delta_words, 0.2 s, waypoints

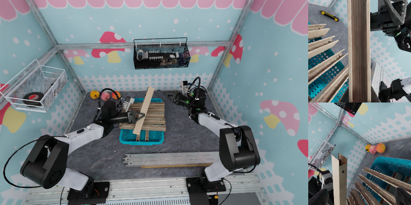R 83 529 518, -85 7 52, 36 79 49, 86. L -64 585 411, 94 18 29, 32 -73 -61, 19. Camera 795, 0 76 66, 100 -1 0

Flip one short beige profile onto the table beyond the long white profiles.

R left 29 up 32 away 2 tipnear 1 ccw 8 tipleft 8 close 1 L right 11 up 51 away 15 tipaway 1 ccw 3 tipright 15 close 19
